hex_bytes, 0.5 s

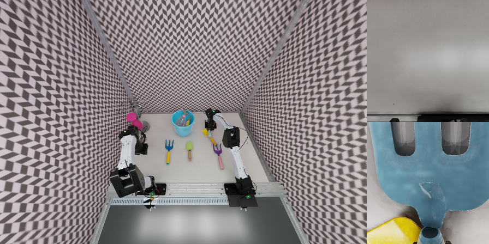R 237 869 606, 0 100 3, 99 1 -10, 22. L -305 731 313, 0 100 -2, 100 0 -1, 50. Camera 888, -1 77 64, 100 2 0

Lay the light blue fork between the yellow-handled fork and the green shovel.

7097CE5E88578DB7EBFFF8018017FC80080080075E
